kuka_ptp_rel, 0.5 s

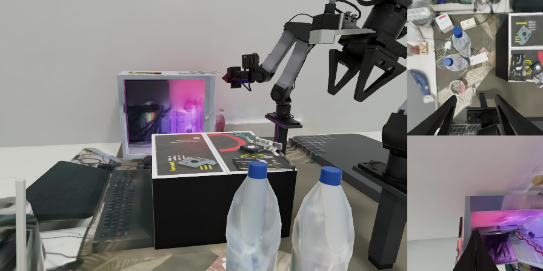R joints -46 68 11 52 17 90, 201 -586 385, 44 -89 -11, -7 9 -99, 0. L joints 20 61 70 -76 9 18, 213 363 447, 41 -1 -91, -1 -100 1, 69. Camera 543 806 507, -16 -94 -29, -99 16 1

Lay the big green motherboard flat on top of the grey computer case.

R: PTP_REL {A1 6.70, A2 8.29, A3 4.70, A4 3.58, A5 6.44, A6 0.03}
L: GRIP(68.9)
